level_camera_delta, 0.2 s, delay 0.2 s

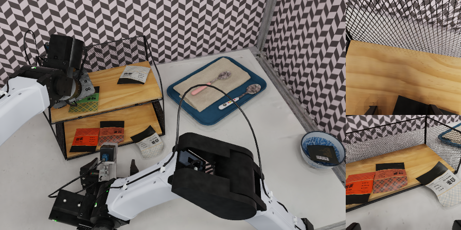R -149 667 408, 0 29 96, 100 7 -2, 88. L -257 561 569, -17 71 68, 90 -16 40, 48. Camera 745, 0 76 65, 100 0 0

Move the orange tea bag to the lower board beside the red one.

R566448476493506501501 L506477521514500496499
